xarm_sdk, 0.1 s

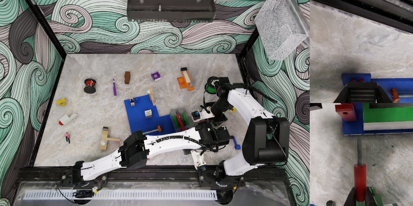R 252 -259 84, -9 20 -97, 97 25 -3, 14. L 136 -161 67, 19 9 -98, -29 96 3, 40. Camera -90 0 890, 48 -1 -88, 0 -100 1
right.set_servo_cartesian([252.2, -259.4, 83.7, -178.0, -12.7, 104.3])
right.set_gripper_position(128)
left.set_servo_cartesian([135.7, -160.6, 67.5, 178.2, 12.2, -163.3])
left.set_gripper_position(360)

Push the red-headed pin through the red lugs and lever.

right.set_servo_cartesian([237.4, -260.2, 76.5, -174.0, -13.2, 104.4])
right.set_gripper_position(0)
left.set_servo_cartesian([126.7, -168.5, 66.7, 179.6, 10.1, -164.1])
left.set_gripper_position(0)
